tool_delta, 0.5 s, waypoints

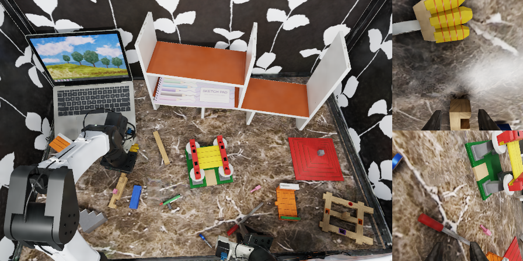R 134 741 83, -29 67 69, 26 -64 72, 31. L -241 789 292, 0 100 1, 97 0 -23, 41. Camera 818, 0 87 49, 100 -1 0

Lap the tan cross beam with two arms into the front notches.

R500500500500500500501 L498500514500498500499
